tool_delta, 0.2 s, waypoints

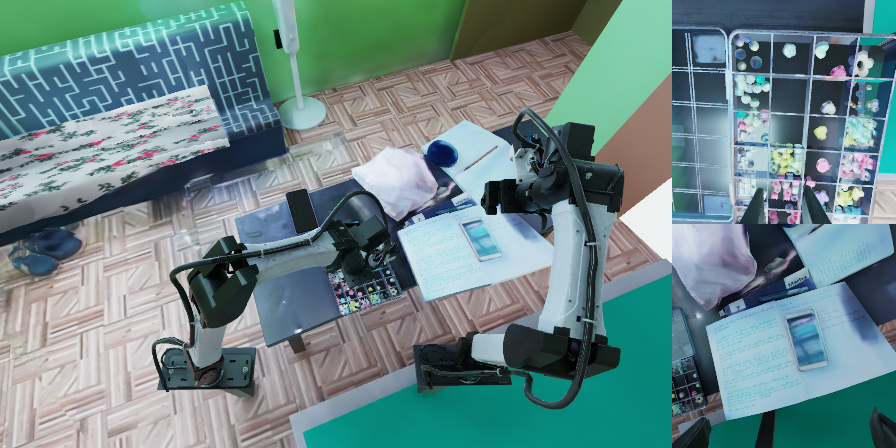R 356 611 421, 1 88 48, 100 -2 2, 92. L 56 859 364, 22 97 12, 36 4 -93, 21. Camera 926, 0 86 51, 100 0 0

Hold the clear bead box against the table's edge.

L516507502498503505499
